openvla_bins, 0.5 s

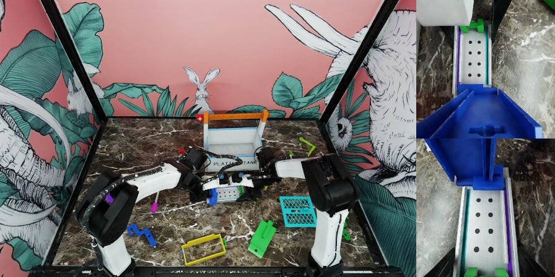R 119 219 959, -72 50 49, -11 -77 63, 66. L 0 211 887, 46 51 73, 11 78 -61, 7. Camera 887, 1 -64 -76

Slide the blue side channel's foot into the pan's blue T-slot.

128 128 128 128 128 128 166 126 118 136 128 128 128 0
